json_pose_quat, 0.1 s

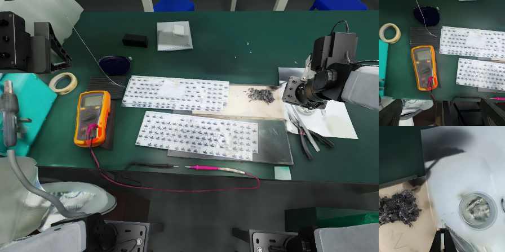R 404 -281 77, 51 -15 -85, -29 -96 0, 6. L 278 278 321, 51 1 -86, 2 -100 0, 92. Camera 56 3 530, 46 6 -89, 6 -100 -4
{"right": {"position": [0.404, -0.281, 0.077], "rotation": [0.042, 0.951, -0.138, 0.272], "gripper": 0.006}, "left": {"position": [0.278, 0.278, 0.321], "rotation": [0.001, -0.965, -0.012, -0.262], "gripper": 0.092}}

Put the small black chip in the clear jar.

{"right": {"position": [0.401, -0.323, 0.084], "rotation": [0.063, 0.923, -0.157, 0.346], "gripper": 0.000}}
